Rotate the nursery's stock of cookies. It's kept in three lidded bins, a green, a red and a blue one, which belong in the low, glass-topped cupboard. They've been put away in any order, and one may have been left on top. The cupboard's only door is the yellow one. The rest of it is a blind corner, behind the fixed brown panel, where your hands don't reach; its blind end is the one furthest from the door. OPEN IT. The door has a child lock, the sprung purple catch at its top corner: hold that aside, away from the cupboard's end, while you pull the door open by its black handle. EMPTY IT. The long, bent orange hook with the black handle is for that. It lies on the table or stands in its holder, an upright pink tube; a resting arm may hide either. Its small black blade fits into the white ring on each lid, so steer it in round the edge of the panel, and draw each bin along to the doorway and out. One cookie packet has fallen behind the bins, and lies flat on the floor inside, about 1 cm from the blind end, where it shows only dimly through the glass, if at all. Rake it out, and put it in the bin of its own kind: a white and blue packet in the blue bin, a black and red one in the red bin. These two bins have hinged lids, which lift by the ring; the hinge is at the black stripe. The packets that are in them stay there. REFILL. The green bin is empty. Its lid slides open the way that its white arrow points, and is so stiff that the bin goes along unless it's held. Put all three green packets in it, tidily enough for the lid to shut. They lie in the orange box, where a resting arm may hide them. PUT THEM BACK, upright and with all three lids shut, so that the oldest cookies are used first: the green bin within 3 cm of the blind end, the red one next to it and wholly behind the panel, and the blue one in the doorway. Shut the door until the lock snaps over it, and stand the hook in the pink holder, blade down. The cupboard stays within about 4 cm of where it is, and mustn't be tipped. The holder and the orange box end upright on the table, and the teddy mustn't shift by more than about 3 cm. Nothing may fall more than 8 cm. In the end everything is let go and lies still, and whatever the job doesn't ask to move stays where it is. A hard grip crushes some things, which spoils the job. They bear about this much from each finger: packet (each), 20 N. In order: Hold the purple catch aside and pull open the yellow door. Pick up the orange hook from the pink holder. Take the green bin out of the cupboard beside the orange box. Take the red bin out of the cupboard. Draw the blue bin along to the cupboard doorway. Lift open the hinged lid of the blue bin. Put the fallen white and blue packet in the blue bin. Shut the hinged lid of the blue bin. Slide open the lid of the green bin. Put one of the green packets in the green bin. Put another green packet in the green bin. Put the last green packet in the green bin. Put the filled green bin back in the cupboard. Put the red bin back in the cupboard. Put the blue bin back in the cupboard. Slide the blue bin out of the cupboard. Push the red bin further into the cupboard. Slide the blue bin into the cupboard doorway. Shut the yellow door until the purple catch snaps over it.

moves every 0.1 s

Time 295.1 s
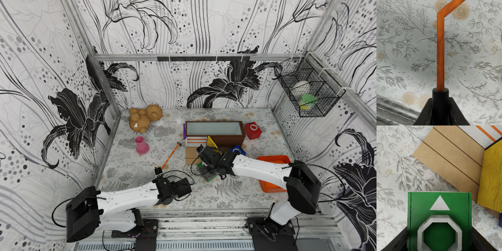C550 R521705350484590539583491554068 L470711321485591540593499537017

R466478544508530510490 L493495505503498505490
R470480543507529509490 L493495505503498505490
R476484544505528508490 L494496504502498504490
R482488546504528507490 L495497503502499503490
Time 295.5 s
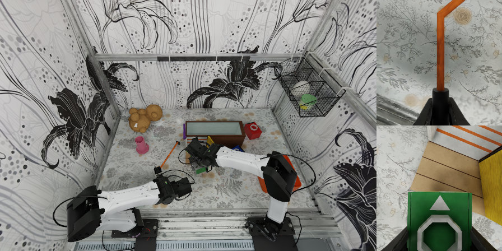C550 R512706360491590542595495530068 L469710322482589541592501539017

R488490547502528506490 L497499501
R494491547502527504490
R498489538503521503490
R499492528504515502490
